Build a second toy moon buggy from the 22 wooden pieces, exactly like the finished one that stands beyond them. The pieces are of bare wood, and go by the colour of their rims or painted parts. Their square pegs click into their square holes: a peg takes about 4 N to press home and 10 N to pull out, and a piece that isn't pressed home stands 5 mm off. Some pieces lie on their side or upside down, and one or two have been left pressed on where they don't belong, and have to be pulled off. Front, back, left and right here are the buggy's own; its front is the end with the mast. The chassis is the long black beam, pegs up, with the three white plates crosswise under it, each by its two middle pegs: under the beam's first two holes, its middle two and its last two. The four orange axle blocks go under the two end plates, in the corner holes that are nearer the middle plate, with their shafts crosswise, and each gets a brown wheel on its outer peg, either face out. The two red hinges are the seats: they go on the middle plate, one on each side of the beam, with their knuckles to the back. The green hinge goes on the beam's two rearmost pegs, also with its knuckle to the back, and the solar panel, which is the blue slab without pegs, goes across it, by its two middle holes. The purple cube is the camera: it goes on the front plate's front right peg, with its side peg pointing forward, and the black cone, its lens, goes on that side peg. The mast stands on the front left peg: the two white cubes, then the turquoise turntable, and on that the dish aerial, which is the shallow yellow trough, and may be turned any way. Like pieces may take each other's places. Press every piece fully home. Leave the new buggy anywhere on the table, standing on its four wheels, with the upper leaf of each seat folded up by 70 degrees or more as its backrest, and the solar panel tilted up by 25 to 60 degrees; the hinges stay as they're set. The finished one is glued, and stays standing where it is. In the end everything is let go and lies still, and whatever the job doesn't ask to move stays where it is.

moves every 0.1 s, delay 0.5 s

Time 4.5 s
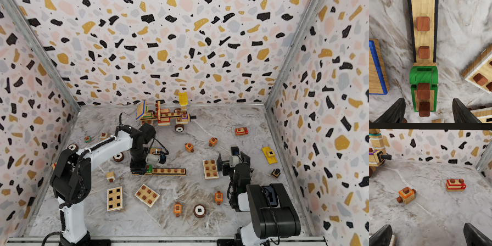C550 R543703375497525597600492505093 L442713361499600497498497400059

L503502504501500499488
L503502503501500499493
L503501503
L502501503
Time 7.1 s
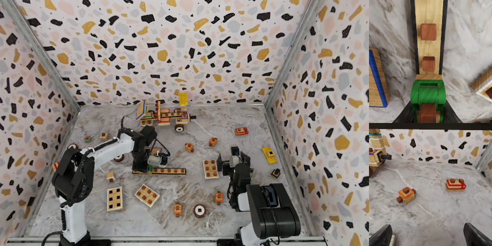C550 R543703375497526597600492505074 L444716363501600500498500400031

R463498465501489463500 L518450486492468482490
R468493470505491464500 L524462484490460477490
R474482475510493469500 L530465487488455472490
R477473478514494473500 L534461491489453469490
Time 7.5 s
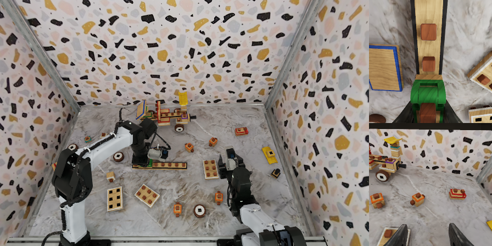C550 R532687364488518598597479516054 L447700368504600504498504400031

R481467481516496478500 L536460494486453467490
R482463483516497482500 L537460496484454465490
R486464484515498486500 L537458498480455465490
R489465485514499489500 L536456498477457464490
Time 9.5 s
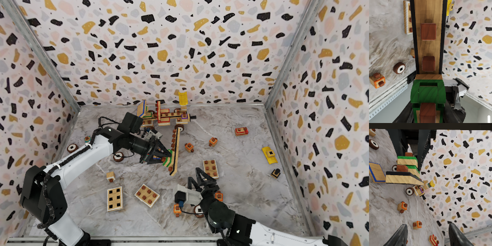C550 R499669335460500592546414520054 L477671352586549486551417521031

R486474514506497512500 L501493501502501498490
R488474510505497511500
R491475505505497509500
R493477502504497508500
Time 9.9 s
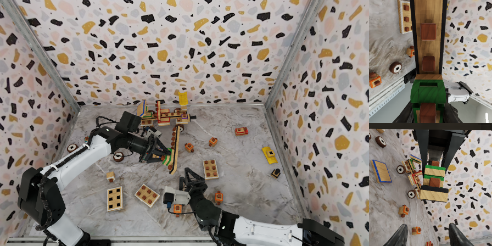C550 R491675340461504592536409519054 L476666352588545488547414519031

R494481501503497506500
R495483501503498506500
R496483501503498505500
R496483501503499505500
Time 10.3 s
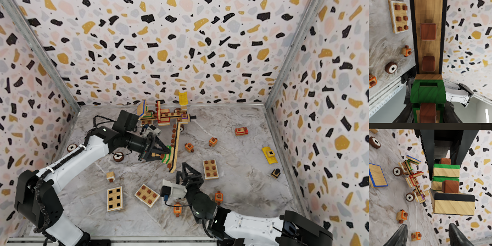C550 R488674344461500592540410517054 L476664352589543487545412517031

R497486501502499504500 L500503501
R498491500501499503500 L500504501
R499496500 L500504501
L500503501
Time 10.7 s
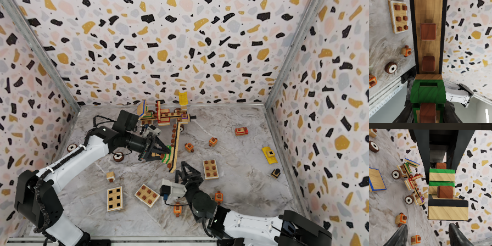C550 R487672344460498592542411517054 L476663352589543488545412517031

hold
hold
hold
hold
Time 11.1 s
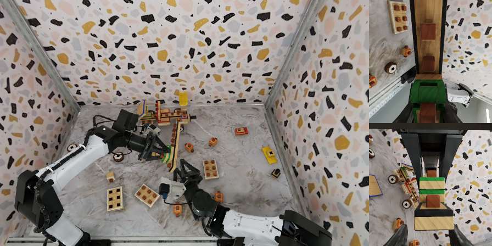C550 R486669345459496591544412516054 L476664352589543487545412517031

hold
R501502500
R500501502
R499500505
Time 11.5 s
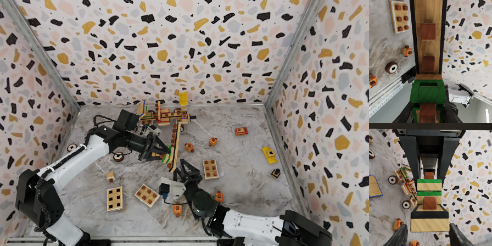C550 R486669345459495591545412516054 L476664352589544487545412517031

R496500509
R494500513
R491504514
R491506513
R491506511
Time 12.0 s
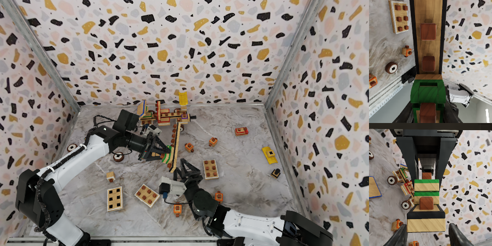C550 R487668345459494591546412515054 L476664352589543487545412517031

R492504509
R493501508
R494500506
R495500505
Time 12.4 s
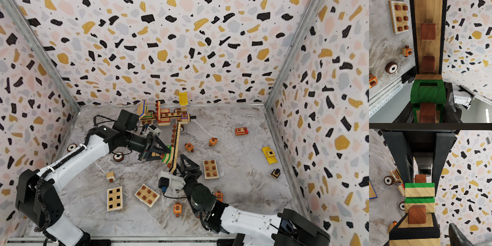C550 R486668350460496592545412515054 L476664352589543487545412517031

R496501504
R497501502
R497501501
R497500501501499502493
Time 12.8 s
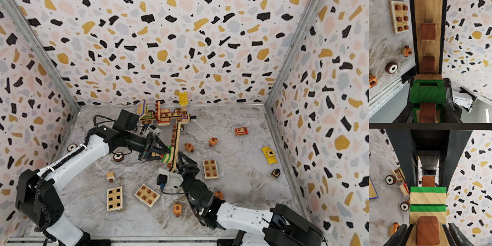C550 R484669353459497591544412516054 L476664352589544487545412517031

R498500501501500501493
R498501501
hold
hold
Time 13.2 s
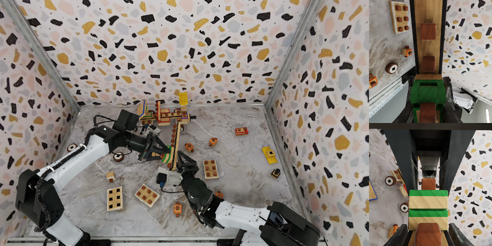C550 R484669353459496591544412516054 L476664352589544487545412517031

hold
R500500500500500500492
R500501499500500500492
hold
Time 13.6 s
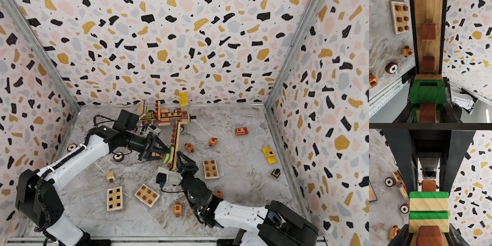C550 R483669354459495591545412516047 L476664352589544487545412517031

hold
hold
hold
R501502500499500499460
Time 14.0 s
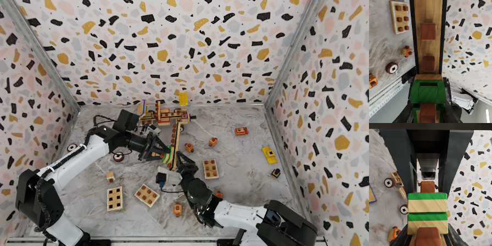C550 R483669354459495591546412516040 L476664352589544487545412517031

R501502500499500499460
R501502500499500499470
R500502500499500499470
R500502500499500499470
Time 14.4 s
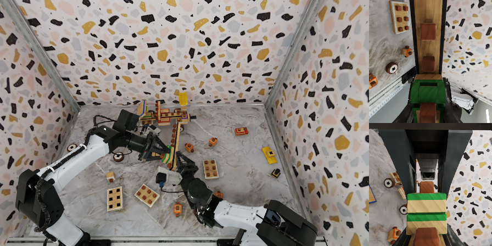C550 R483669354459494591546413515040 L476664352589544487545412517031

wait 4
R513516505496507494490 L497493502501499498490
R526530510493514489490 L493485504502498497490
R536541512491519485490 L490478505504497496490
R548552514489525481490 L487472507505496495490
R555559514488528478490 L485468507505496494490
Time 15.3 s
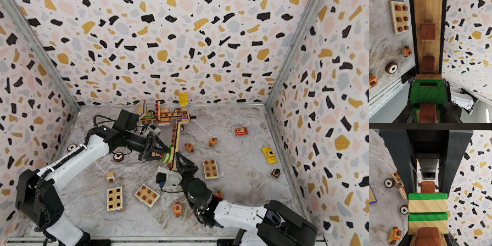C550 R483669354459495591546413516031 L476664352589544487545412517031

R563565515486532476490 L483464508506495493490
R569570515485534473490 L482461508506495493490
R575573515485537472490 L480458509507495492490
R575573515485537472490 L480458509507495492490
